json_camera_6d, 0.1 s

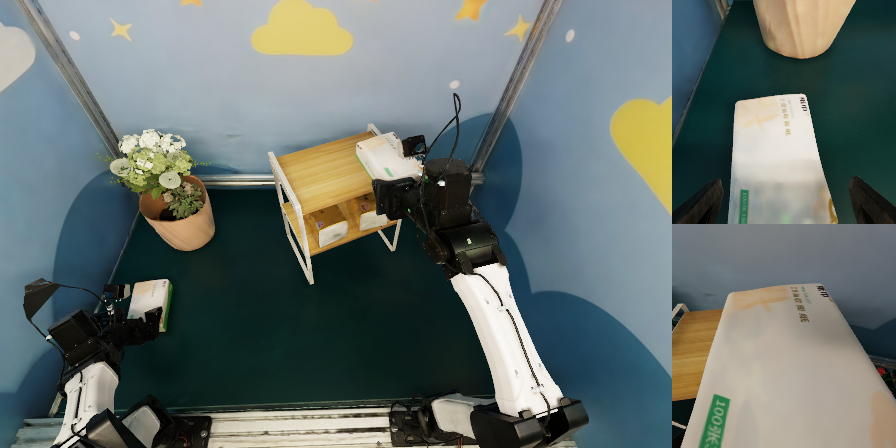R 120 -86 678, -29 -49 82, 96 -21 21, 77. L -496 221 833, -5 -30 95, 100 -2 4, 92. Camera 893, 3 -62 -79
{"right": {"position": [0.120, -0.086, 0.678], "rotation": [-0.070, -0.845, -0.530, 0.955, -0.210, 0.208], "gripper": 0.077}, "left": {"position": [-0.496, 0.221, 0.833], "rotation": [-0.003, -0.954, -0.298, 0.999, -0.017, 0.044], "gripper": 0.092}}

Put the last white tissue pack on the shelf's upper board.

{"right": {"position": [0.104, -0.120, 0.715], "rotation": [-0.070, -0.834, -0.547, 0.956, -0.213, 0.204], "gripper": 0.055}, "left": {"position": [-0.508, 0.225, 0.844], "rotation": [0.014, -0.946, -0.324, 0.998, -0.005, 0.059], "gripper": 0.092}}
